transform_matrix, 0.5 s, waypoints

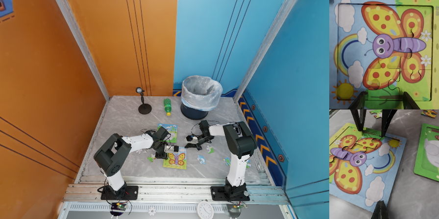R 271 -92 19, -20 79 -57, 97 24 0, 0. L 215 43 22, -5 -42 -91, -100 9 1, 46. Camera -122 48 897, 64 1 -77, 1 -100 -1
right matrix: -0.138 0.971 -0.196 0.271 0.558 0.240 0.795 -0.092 0.818 0.000 -0.575 0.019; gripper: 0.000
left matrix: -0.075 -0.996 -0.051 0.215 -0.903 0.089 -0.421 0.043 0.423 0.014 -0.906 0.022; gripper: 0.046

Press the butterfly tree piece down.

right matrix: -0.124 0.970 -0.207 0.267 0.607 0.239 0.758 -0.099 0.785 -0.031 -0.618 0.006
left matrix: -0.102 -0.995 -0.023 0.215 -0.972 0.105 -0.212 0.037 0.213 0.001 -0.977 0.036; gripper: 0.045
